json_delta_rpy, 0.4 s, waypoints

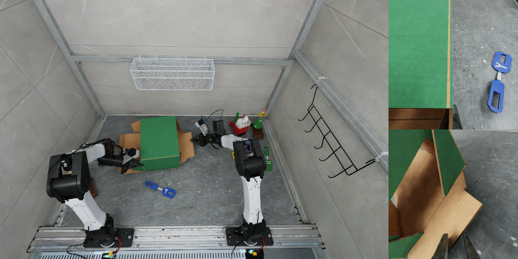R 484 -59 68, 26 86 -44, 74 -47 -48, 16. L 311 210 83, 10 -86 -50, -99 -11 0, 3. Camera -124 -42 876, 65 -2 -76, -1 -100 2

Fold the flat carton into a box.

{"right": {"position": {"x": -24.2, "y": 15.7, "z": -9.2}, "rotation": {"roll": 1.6, "pitch": -8.8, "yaw": 7.7}, "grip": 0.00}, "left": {"position": {"x": 2.3, "y": 3.5, "z": -9.8}, "rotation": {"roll": 1.4, "pitch": 2.7, "yaw": 1.4}, "grip": 0.00}}
